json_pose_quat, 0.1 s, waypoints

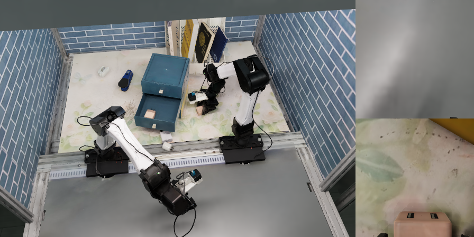R 215 -158 27, -10 41 -91, 98 22 0, 59. L -290 -19 122, 8 -57 -81, -88 -42 21, 60. Camera -696 67 1150, 61 -7 -79, -11 -99 0
{"right": {"position": [0.215, -0.158, 0.027], "rotation": [0.171, -0.611, -0.761, -0.135], "gripper": 0.059}, "left": {"position": [-0.290, -0.019, 0.122], "rotation": [0.238, 0.821, -0.483, 0.191], "gripper": 0.060}}

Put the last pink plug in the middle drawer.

{"right": {"position": [0.217, -0.158, 0.025], "rotation": [0.170, -0.610, -0.762, -0.134], "gripper": 0.029}, "left": {"position": [-0.290, -0.020, 0.122], "rotation": [0.235, 0.823, -0.480, 0.192]}}
